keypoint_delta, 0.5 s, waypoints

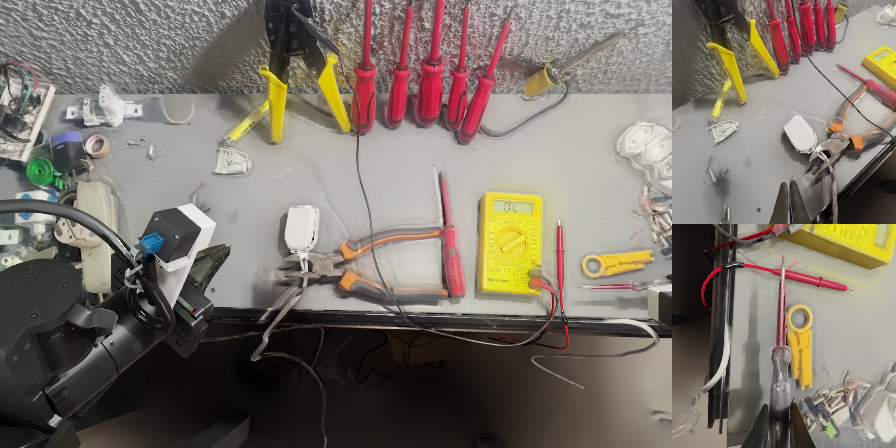R 359 555 44, -34 91 25, -3 -28 96, 13. L -146 473 71, 51 60 62, 78 0 -63, 0. Camera 609, -5 98 21, 100 5 0

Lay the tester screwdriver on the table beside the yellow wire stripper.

R506507494498497515500497506 L500501499500500501500500501
